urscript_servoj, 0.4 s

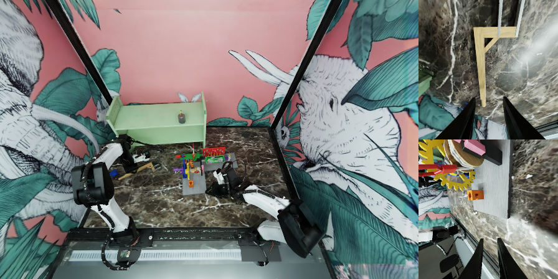R joints 34 74 32 -10 -31 47, 198 -64 73, 13 71 -70, 3 -70 -71, 20. L joints 10 105 77 -59 -5 68, 336 378 69, 3 8 -100, -83 -55 -7, 43. Camera -106 -46 891, 63 -2 -77, -1 -100 2
servoj([0.5984, 1.2964, 0.5512, -0.1800, -0.5386, 0.8136]) # right
rq_move(200) # right
servoj([0.1788, 1.8245, 1.3393, -1.0295, -0.0826, 1.1805]) # left
rq_move(136) # left

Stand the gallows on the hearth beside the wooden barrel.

rq_move(201) # right
servoj([0.2004, 1.9155, 1.3807, -1.0581, -0.0898, 1.2040]) # left
rq_move(140) # left
